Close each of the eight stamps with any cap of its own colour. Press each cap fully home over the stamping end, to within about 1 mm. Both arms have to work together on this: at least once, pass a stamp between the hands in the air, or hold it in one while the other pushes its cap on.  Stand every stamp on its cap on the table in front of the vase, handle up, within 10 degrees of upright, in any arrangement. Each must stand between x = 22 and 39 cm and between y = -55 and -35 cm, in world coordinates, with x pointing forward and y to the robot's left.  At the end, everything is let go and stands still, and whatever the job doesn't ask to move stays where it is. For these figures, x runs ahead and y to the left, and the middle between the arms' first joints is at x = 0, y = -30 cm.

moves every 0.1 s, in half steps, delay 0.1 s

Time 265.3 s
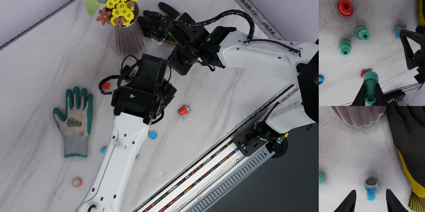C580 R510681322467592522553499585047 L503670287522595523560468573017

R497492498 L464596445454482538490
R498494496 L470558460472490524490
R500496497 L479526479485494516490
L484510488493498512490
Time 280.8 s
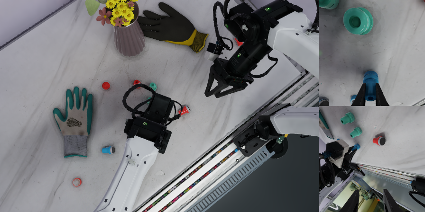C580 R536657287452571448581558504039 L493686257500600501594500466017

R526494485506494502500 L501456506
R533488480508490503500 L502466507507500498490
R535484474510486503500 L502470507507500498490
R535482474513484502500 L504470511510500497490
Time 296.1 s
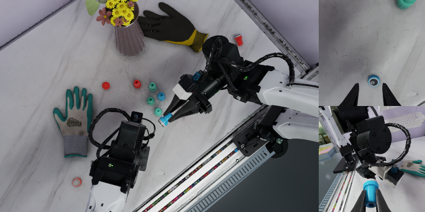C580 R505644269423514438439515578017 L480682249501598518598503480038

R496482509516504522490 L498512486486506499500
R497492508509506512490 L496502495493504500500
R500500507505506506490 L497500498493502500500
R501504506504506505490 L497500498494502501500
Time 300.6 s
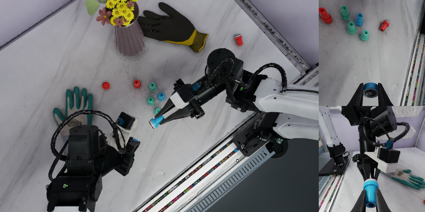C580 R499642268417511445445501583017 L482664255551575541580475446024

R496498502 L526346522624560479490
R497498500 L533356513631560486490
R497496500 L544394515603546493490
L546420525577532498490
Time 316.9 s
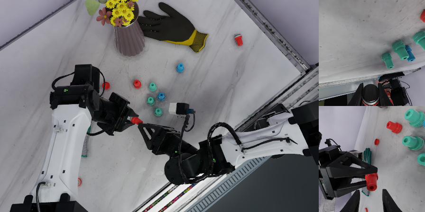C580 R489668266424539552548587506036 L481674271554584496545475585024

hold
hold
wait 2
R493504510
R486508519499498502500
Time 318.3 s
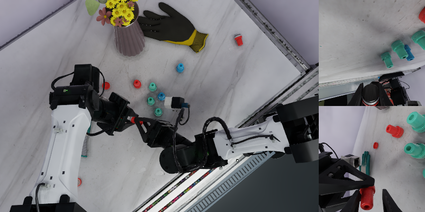C580 R486671271424539553549587506036 L481674271554584496545474585024

R492496494497496500471
R492496497499498502471
R494498498500498500485
R498502499500498497491
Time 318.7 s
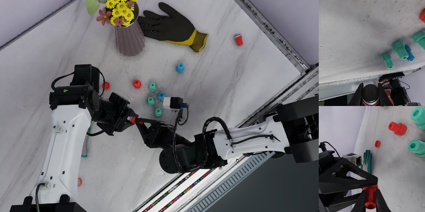C580 R485670270423538551547588505017 L481674271554584496546475585024

R498502499500498497491
R498502499500498497491
hold
hold
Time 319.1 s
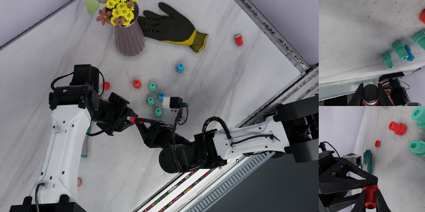C580 R484670270423538551547588505017 L481674271554584496545475585024

L503500500500502497515
L503500500498502499515
L503500500500502500512
R502496501
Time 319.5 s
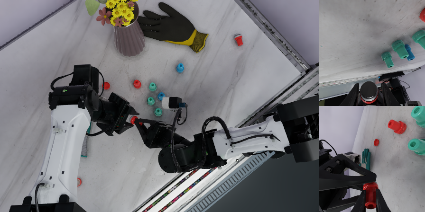C580 R484671270423540550549587506017 L481674271555584496546474585037

R500494503 L499502504
R500494503501504506490 L499502504
R511486496506494502490 L484482505
R522480487510484500490 L471462505
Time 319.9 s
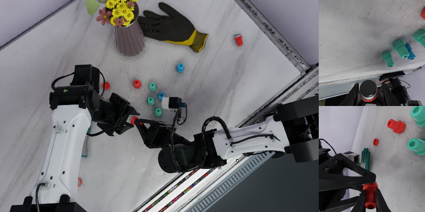C580 R484671270423540550550587506017 L482674271555584496546474585038

R529464482528456496490 L436450484510506513500
R530448477542428491490 L406450459518512526500
R518438473555410494490 L381468425523520540500
R506434472563400500490 L373482406527524548500
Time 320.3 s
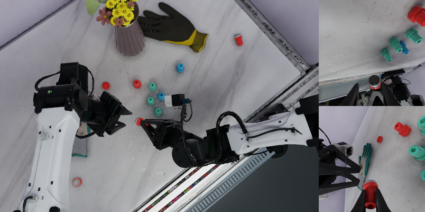C580 R489667269416539539550582526017 L474666269551586500550471582038

R498442463569394505490 L376504399526530552500
R498448456571392509490 L374522405526532555500
R499448452574392518490 L374534412527534558500
R503444447572392527490 L374540415527536561500
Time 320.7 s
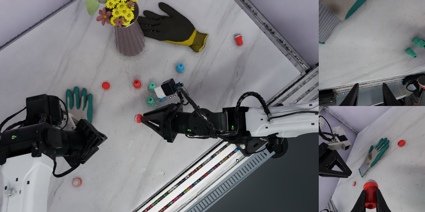C580 R489659271406533510531568566017 L458664252532595506565474571038

R504442445574394538490 L376546416526536562500
R505436444574392548490 L379548418524536564500
R501428446574394561490 L396566429518536559500
R500420450574396571490 L413580442513536555500
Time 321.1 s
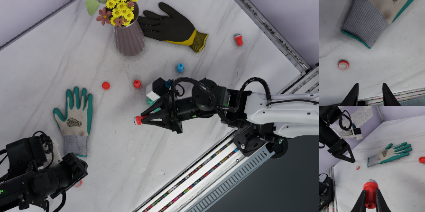C580 R488655270406526477490544589017 L443671234510599512580485558038

R506430452561412569490 L440576470501528538500
R514444455548428562490 L457564490493518522500
R517460460532450544490 L464534511498508516500
R516470469520468530490 L473524509499502512500
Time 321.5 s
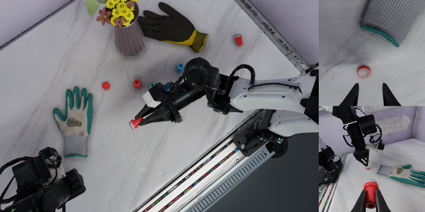C580 R487648267416512448449513585017 L438682226499599511588496547038

R511474478511482521490 L478512506500500510500
R508480486508488513490 L482512501500498507500
R506484489503492510490 L483512500500498507500
R504488491502492507490 L484512498500498507500
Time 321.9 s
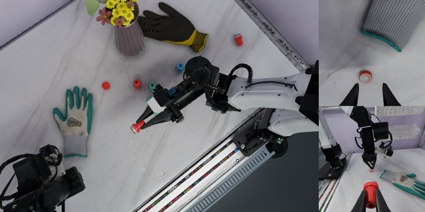C580 R488646265419509441441503581017 L436683227497599511589497545038

R504488495501494506490 L487512498498498506500
R502494497 L492508497
L496504499
hold
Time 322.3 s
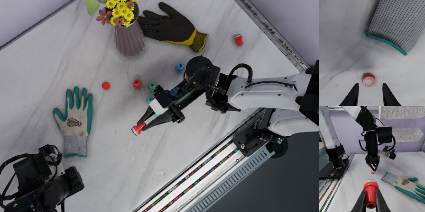C580 R488645264421507439439501579017 L435684227494599511589500546038

hold
hold
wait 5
R497500498 L502520491492498494500
R496500495497498500490 L504542485483500490500
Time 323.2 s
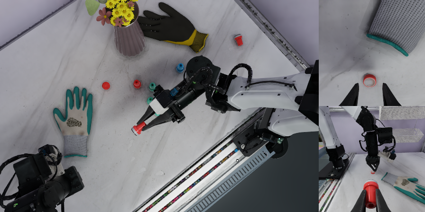C580 R488645264421507439439501579017 L434684227494599510589501546038

R496500492 L506548482480500487500
R494500491496498502490 L508538486483500490500
R498496493 L505520494492502494500
R498496493 L504512498495502496500
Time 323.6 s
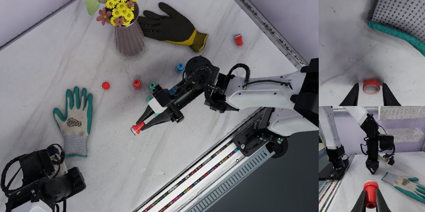C580 R488645264421506439439502579017 L435691224500600500588501547038

R500496493 L503510500
R502496491 L503508500
R502498491 L503506500
R502500491 L503506500
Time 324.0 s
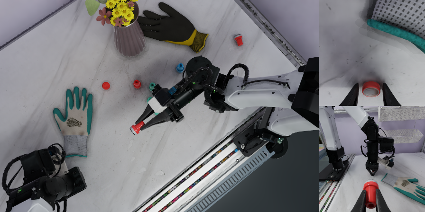C580 R488645264421505439439502579017 L435692223500600498588501547038

R502500494 L503506500497502498475
L503506500497502498475
L501506498497502498486
L500506497497502500490
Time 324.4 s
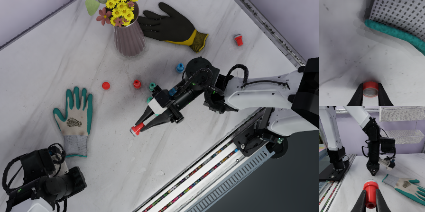C580 R487644263422504438438502578017 L436692224501600499588500547024

L501506498497502500490
L500506497497500500490
L500506497
L500504497
L500480497
L500456497
L512432504520518490490
L524412511544534481490
L547400531564550476490
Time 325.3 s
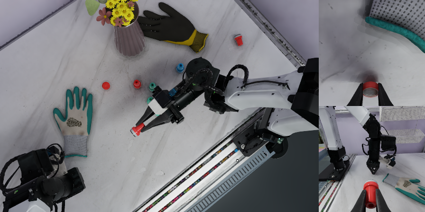C580 R488645263422505438438502578017 L435688223502600501590497544024

L571402546571562473490
L592410560572570472490
L599412565572572472490
L601404569577574475490
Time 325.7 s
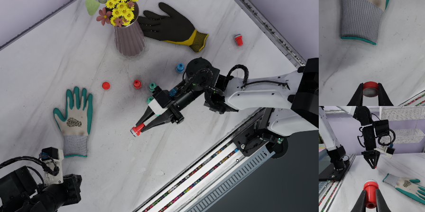C580 R488645263422505438438502578017 L442674229516594530596479517024

L601396572581574479490
L601386572586574482490
L601378572591574486490
L604372571592574487490
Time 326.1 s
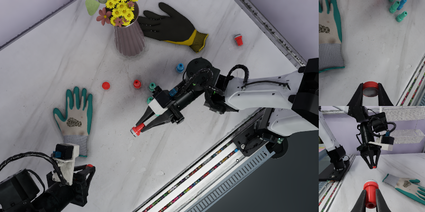C580 R488645263422505438438502578017 L454664237538578550593470477024

L605368570596572490490
L603374576598572489490
L602378580602572492490
L587410571580554493490
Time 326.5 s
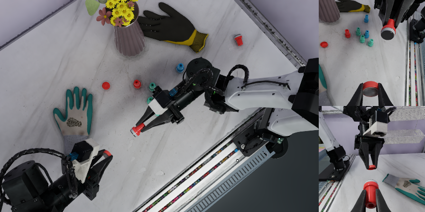C580 R488645263422505438438502578017 L468652247559555559577483439024

L569442558558536493490
L545456534538520496490
L526462519526512495490
L516464509519508494490
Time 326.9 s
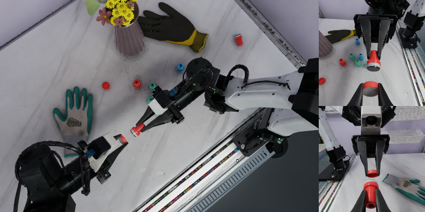C580 R488645263422505438438502578017 L477647255569541559565498424024

L515470504515508494490
L516474499510508493490
L514476498508508493490
L512478497506506495490
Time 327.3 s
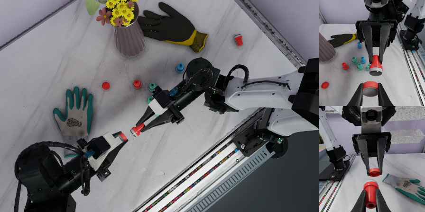C580 R488645263422505438438502578017 L477645257570538560565501424024

L510482497505504496490
L506486499
L503490500
L500492500
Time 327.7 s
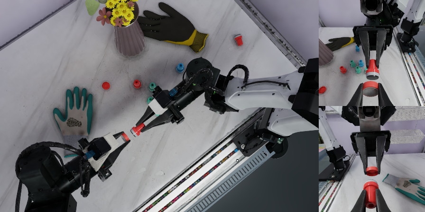C580 R488645263422505438438502578017 L479644256572535559563501422024

L498496499
hold
hold
hold
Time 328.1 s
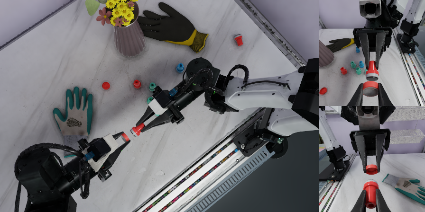C580 R488645263422505438438502578017 L479643256572535560563502422024

hold
L509508504501500498490
L518514509502500497490
L520516513
L517516518
L509512522
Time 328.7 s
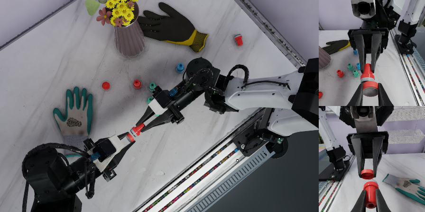C580 R488645263422505438438502578017 L482644256574533558561502421024

L506518522
L500524517496494502490
L496524512496494502490
L496528509
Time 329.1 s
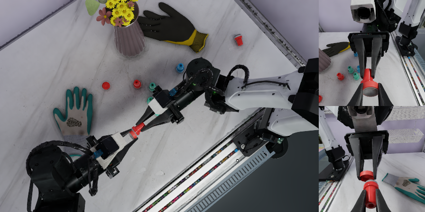C580 R488645263421505439439502579017 L483644258574531559562502421024

R500496497 L495534506
R500496497 L495536506501496496490
R498494499 L495536506506498489490
R498492499 L498530509513498477490
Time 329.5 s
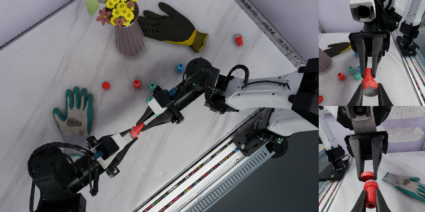C580 R488646263421506439439504579017 L483645258574529560562504422024

R498492499502498504490 L504518511520500467490
R497490500 L512498511527502461490
R496490502502500507490 L512490514530502457490
R496486502504500508490 L512484514523500470490
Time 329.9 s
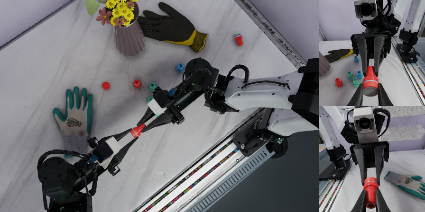C580 R488647263422507438438506579017 L483649259577512562563503422024

R496486499504498508490 L510480510514500481490
R495486496504498508490 L511480506506498489490
R497492498 L509488504502498494490
R497502498 L508498506
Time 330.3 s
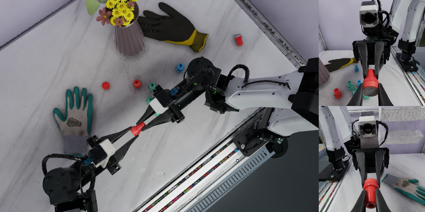C580 R488644264421504438438501579017 L484646260578499562562503422024

R497506498 L509504504
R497508498498498493490 L511506506
R497510498498498493490 L509508504
R497510498498500493490 L509508504
